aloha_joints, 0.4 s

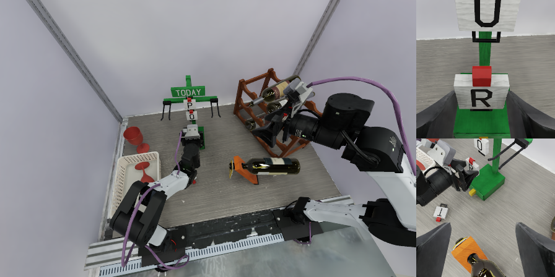R joints 40 67 99 -49 0 0, 244 -105 436, 73 61 -29, 64 -77 0, 69. L joints -35 94 42 52 -30 0, 424 113 186, 100 -8 -2, -8 -100 -1, 49. Camera -27 107 824, 53 -8 -84, -17 -99 -1
[-0.619, 1.646, 0.734, 0.900, -0.529, 0.003, 0.56, 0.691, 1.163, 1.723, -0.853, -0.003, -0.003, 0.78]

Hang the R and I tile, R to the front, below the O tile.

[-0.591, 1.704, 0.816, 0.906, -0.491, -0.001, 0.48, 0.690, 1.161, 1.729, -0.836, -0.012, -0.008, 0.80]
